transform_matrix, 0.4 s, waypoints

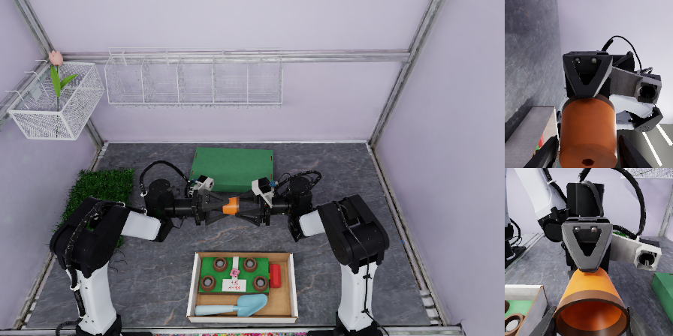R 336 -21 145, -1 100 -1, 100 1 -3, 56. L 332 18 147, 2 -100 -1, 2 -1 100, 51. Camera -128 -54 864, 65 -1 -76, -1 -100 0
right matrix: 0.034 0.999 -0.009 0.336 0.014 0.009 1.000 -0.021 0.999 -0.034 -0.013 0.145; gripper: 0.056
left matrix: 1.000 0.017 0.018 0.332 0.019 -0.007 -1.000 0.018 -0.017 1.000 -0.007 0.147; gripper: 0.051

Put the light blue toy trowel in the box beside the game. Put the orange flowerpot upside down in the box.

right matrix: 0.024 1.000 -0.012 0.336 0.011 0.012 1.000 -0.021 1.000 -0.024 -0.011 0.147; gripper: 0.050
left matrix: 1.000 0.022 0.020 0.332 0.021 -0.006 -1.000 0.018 -0.022 1.000 -0.007 0.147; gripper: 0.066
